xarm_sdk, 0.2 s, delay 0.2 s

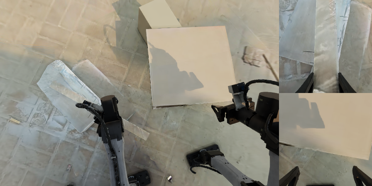R 275 -272 306, 47 -1 -88, -3 -100 0, 93. L 428 250 159, 42 41 -81, 68 -73 -2, 40. Camera 348 99 890, 14 -9 -99, -32 -95 4
right.set_servo_cartesian([275.2, -272.2, 306.1, -179.9, -28.2, -2.0])
right.set_gripper_position(850)
left.set_servo_cartesian([427.6, 250.4, 158.9, -178.6, -35.9, 42.2])
left.set_gripper_position(365)

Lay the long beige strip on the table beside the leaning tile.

left.set_servo_cartesian([338.0, 153.7, 148.5, -178.8, -36.0, 32.6])
left.set_gripper_position(236)
